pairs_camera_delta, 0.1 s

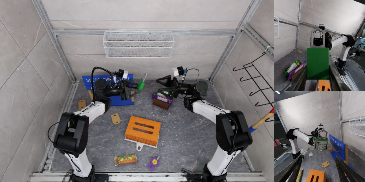R 115 -28 733, -98 -13 -12, -2 -62 79, 80. L 5 -13 754, 99 -10 -4, 3 57 -82, 48. Camera 891, 1 -64 -77

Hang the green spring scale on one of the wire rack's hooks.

R: position x=-13 y=+0 z=+2 rotation rx=-1.3 ry=-0.3 rz=+0.0 grip=+1 | L: position x=-1 y=-4 z=-13 rotation rx=+2.4 ry=+0.4 rz=-0.3 grip=-45
